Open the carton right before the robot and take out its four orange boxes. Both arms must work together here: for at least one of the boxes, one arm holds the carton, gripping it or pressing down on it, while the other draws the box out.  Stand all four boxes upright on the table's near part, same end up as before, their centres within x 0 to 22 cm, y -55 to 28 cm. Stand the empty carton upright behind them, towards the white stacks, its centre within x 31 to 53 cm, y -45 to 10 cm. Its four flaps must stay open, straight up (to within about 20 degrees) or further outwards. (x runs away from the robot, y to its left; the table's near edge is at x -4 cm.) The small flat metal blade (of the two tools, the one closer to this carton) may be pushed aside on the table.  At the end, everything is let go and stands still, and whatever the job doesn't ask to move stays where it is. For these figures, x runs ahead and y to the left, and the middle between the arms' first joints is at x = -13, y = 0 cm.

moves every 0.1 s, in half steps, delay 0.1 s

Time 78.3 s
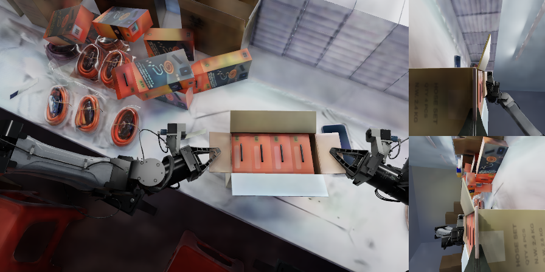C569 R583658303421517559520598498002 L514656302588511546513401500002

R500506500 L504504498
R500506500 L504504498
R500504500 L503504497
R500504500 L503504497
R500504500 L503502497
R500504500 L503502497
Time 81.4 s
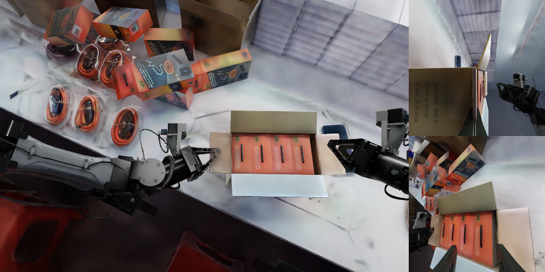C569 R575642301454564561581558500049 L514657302588511546514401499002

R474534510486532447500
R479532512490532445500
R488534512494534443500
R495536513498534444500
R513550514500532452500
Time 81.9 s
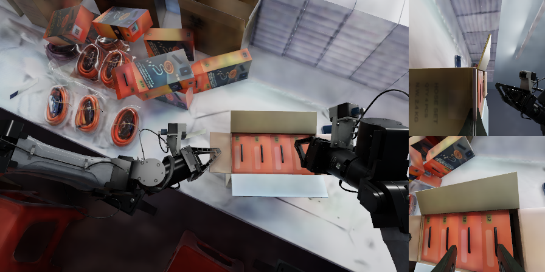C569 R561646302479577560595530496049 L514657302588511546514401499002

R529564511498530463500
R537568505496526471500
R533558500495520480500
R526546499499516487500
R522540499498514490500
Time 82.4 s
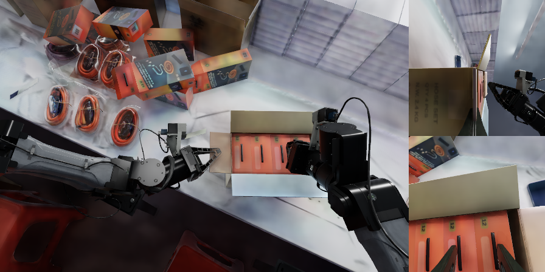C569 R562655303495579561598515489049 L514657302588511546514401499002

R518530496498512492500
R516526497499512494500
R516528497499510494500
R514530496500510496500
R514528496500510496500
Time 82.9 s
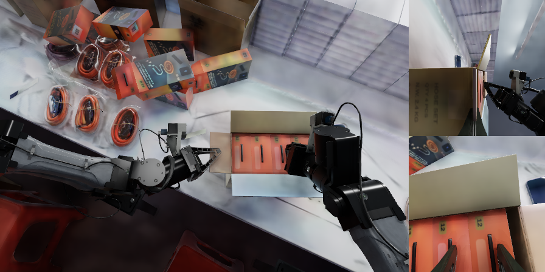C569 R563658304496579562598514488049 L514657302588511546514401499002

R514530491497510495500
R515530489496510495500
R515530489495510494500
R515530489493510494500
R515530489493510494500
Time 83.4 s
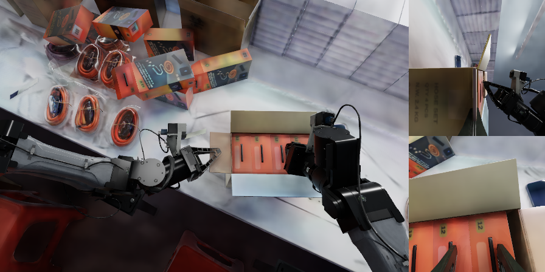C569 R563658304497578563598514488049 L514657302588511546514401499002

R515530489494510496500
R513530490494508496500
R513530490492508497500
R510528489489506496500
R508528490489504496500
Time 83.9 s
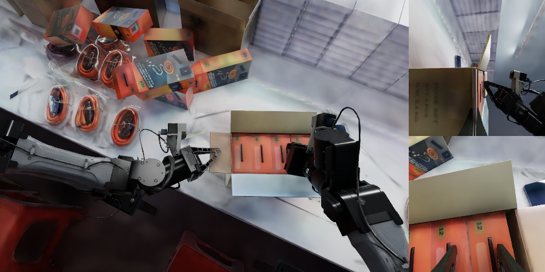C569 R564658304499576565598514485049 L514657302588511546514401499002

R507528490490502498500
R505526491490502498500
R503526492491502500500
R503526492491502500500
R503526492491502500500
R503526492491502500500
R503526492491500500500
R503526492491500500500
R502526490491500500500
R500526491491500500500
R503526492491500500500
R511526491491500500500
R521526488491502500500
R524528485490500498500
R533528485488500499500
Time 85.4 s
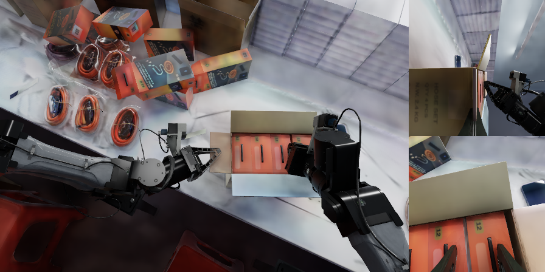C569 R566658304501575566598513484049 L514657302588511546514401499002

R534528482488500499500
R529528482489498501500
R523530483490490492500
R514530483488480484500
R508532483487472477500
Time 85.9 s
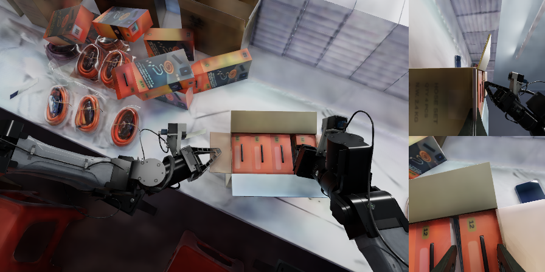C569 R569658303500575566598511486049 L514657302588511546514401499002

R506532484488470475500
R506532484488472470500
R504532485489474467500
R502530486489478466500
R502526486488484464500
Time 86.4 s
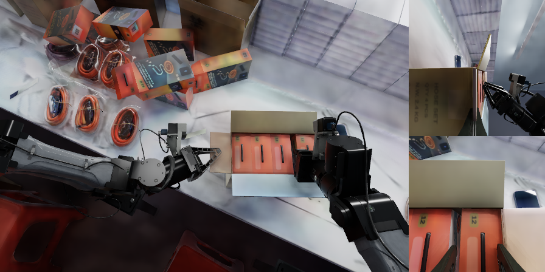C569 R569659302502576565600496502049 L514657302588511546514401499002

R500516487488484468500
R497506488489484472500
R498498492491486480500
R496492495491488486500
R496490500494492492500
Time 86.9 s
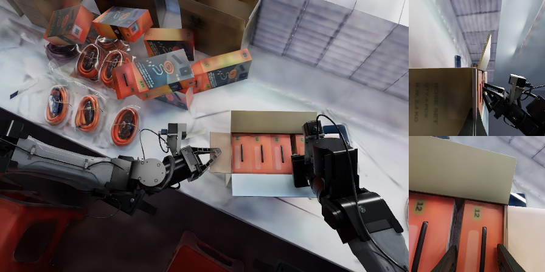C569 R569660300510578562598480509049 L514657302588511546514401499002

R495490503498494496500
R495490504499494498500
R495490504499494498500
R495490504
R495490504
R495490504
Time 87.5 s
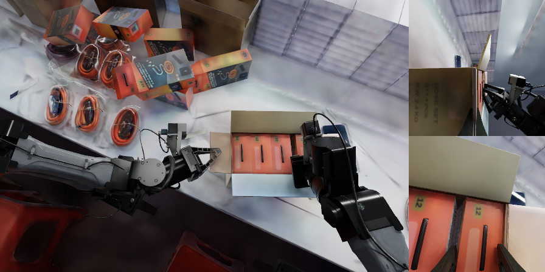C569 R569660300511579561597478511049 L514657302588511546514401499002

R495490504
R495490504
R495490504
R497490503
R497492503
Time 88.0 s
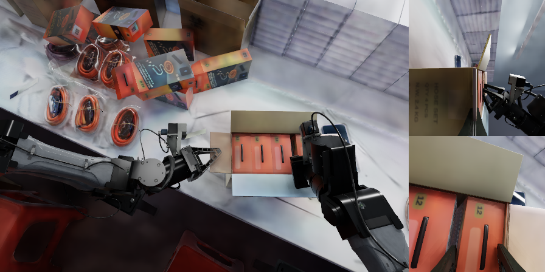C569 R569660299511580560597477512049 L514657302588511546514401499002

R497492503
R497492503
R497492503
R499492503
R499492503
R502492504
R502494504
R503494503
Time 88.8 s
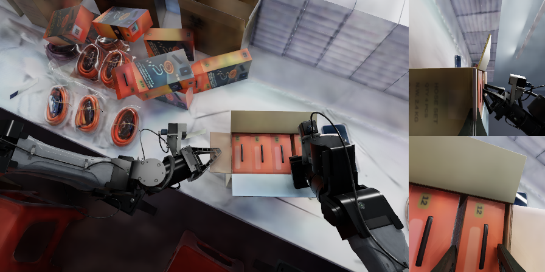C569 R568660300509580560597479514049 L514657302588512546514401499002

R503494503
R503496503
R503496501
R503496501
R503496501
R503498501
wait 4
R503504501500502500505
R500510500499504503505
R500518500496508506500
R498524501493512510500
R497526499493512510500
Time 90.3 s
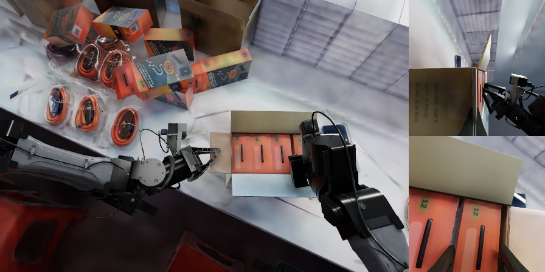C569 R568659300510579560597479511054 L514657302588512546514401499002

R498528501491514513500
R498532501490518518500
R495532503490518522500
R496534502488520526500
R496534500488516527500
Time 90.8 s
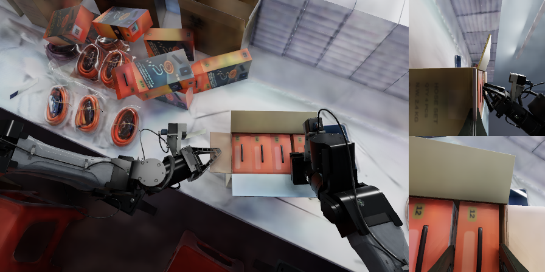C569 R568660301510579560599486502053 L514657302588512546514401499002

R495534498488512527500
R494534496488508526500
R493532494488504521500
R495532494488502517500
R495532494488502512500
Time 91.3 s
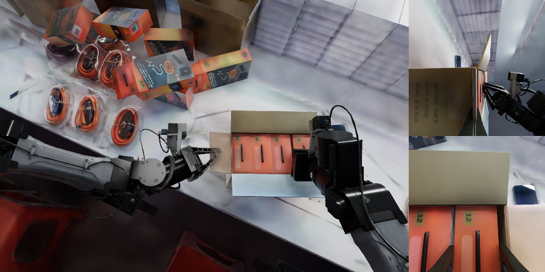C569 R568660301504580559600497498053 L514657302588512546514401499002

R497532493489502509500
R497532493488502508500
R497532493488502508500
R497532493490502507500
R497532493489502505500
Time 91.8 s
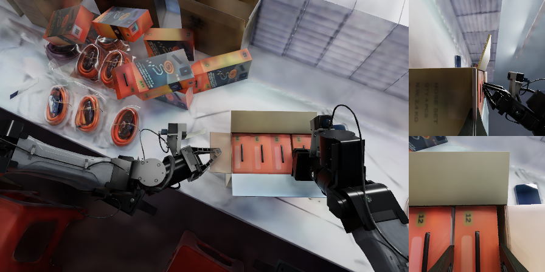C569 R568660302502581559600499497053 L514657302588512546514401499002

R497532493488502503500
R497532493490500502500
R497532493490500502500
R498532492490500502500
R498532492490500502500
R498532492490500502500
R498532492490500502460
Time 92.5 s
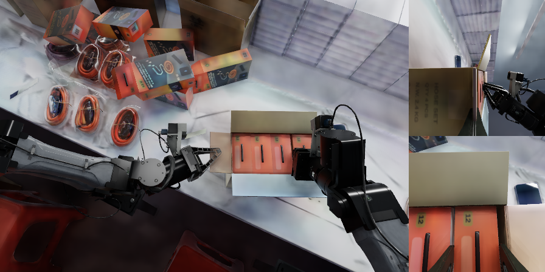C569 R568660302502581559600500497053 L514657302588512546514401499002

R498532492490500502460
R498530492489500501460
R498530492489500501460
R498528492489500501460
R498526490491500500490
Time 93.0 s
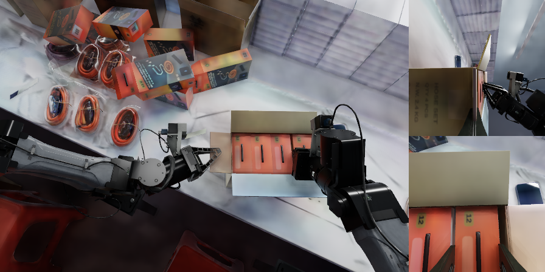C569 R568660302502581559600501496051 L514657302588512546514401499002

R498526490492500502490
R498484505498500501490
R498442519505500502490
R498402521510498502490
R497362521518498501490
R497320523527496501490
R496340526533496500490
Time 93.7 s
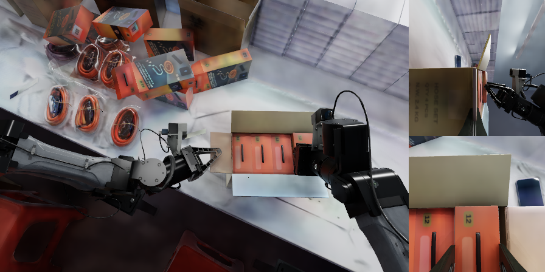C569 R568652302501586551600501497051 L514657302588512545514401499002

R496334526535496499490
R498324525531498501490
R497338523533498500490
R497328523536498501490
R500328513529500502490
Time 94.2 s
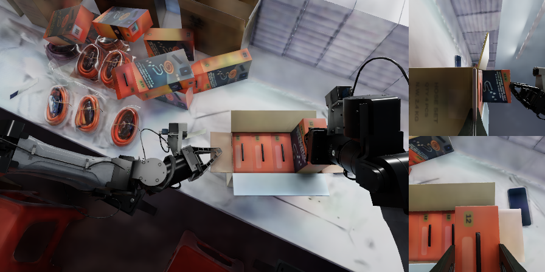C569 R568635303501586551600500498051 L514657302588512546514401499002

R500350513531500501490
R502352504529502502490
R512364492529500500490
R521368484533500500490
R519398485532498498490
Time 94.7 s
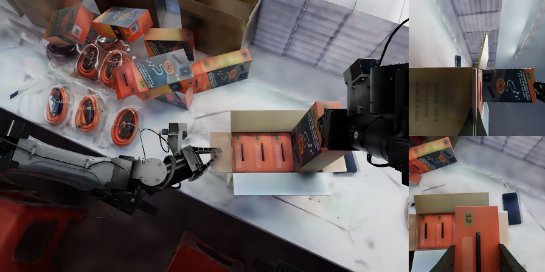C569 R569617304501585553600501497051 L514657302588512546514401499002

R512422488528498498490
R505444487520496495490
R503448488518496496490 L497504499
R503448488520496495490 L497504499
R503448488521496497490 L498504501
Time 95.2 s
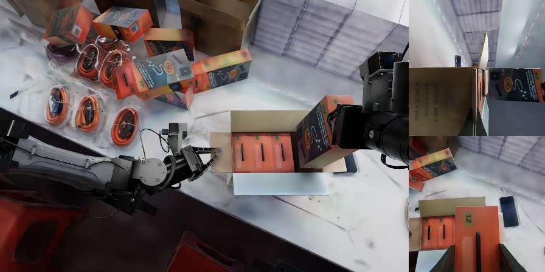C569 R570613304501582557600502496051 L514657302588512546514401499002

R503454488518496496490 L498506501
R502458486516496497490 L500506500
R504466485513498499490 L499504498
R502478490508500498490
R501492497
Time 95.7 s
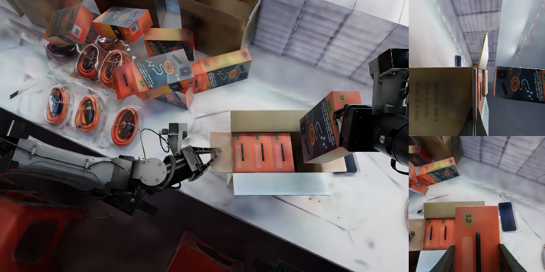C569 R570606302500577563600501498051 L514657302588512546514401499002

R502504504
R500508504
R500508504
R500508504
R500508504
R500508504
R500508504
R499508503
R497508503
R522506485498504501490
R546504466500508500490
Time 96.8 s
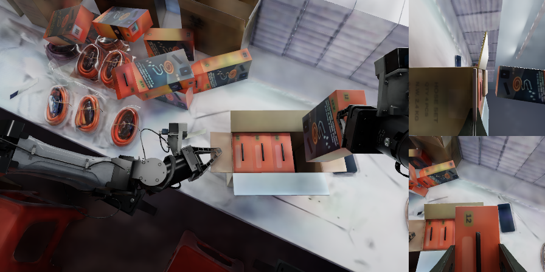C569 R571606302501577564600500497051 L514657302588512545514401499002

R547500459500508500490
R550486442506508499490
R551480435509508500490
R560484430507508501490
R544488447505504502490
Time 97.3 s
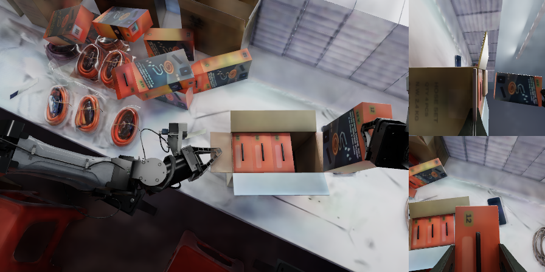C569 R585606293510576564599500486051 L514657302588512545514401499002

R540496448504504500490
R539502447503504503490
R549500440505508502490
R532494454505502502490
R527494454507500501490
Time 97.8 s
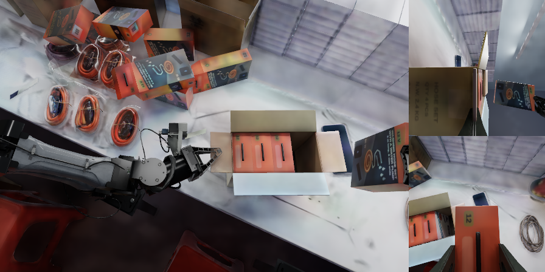C569 R598606283518575564597499474051 L514657302588512545514401499001

R533498452505500502490
R535500453505502502490
R535506451505500502490
R532516450506500504490
R520516462503496503490
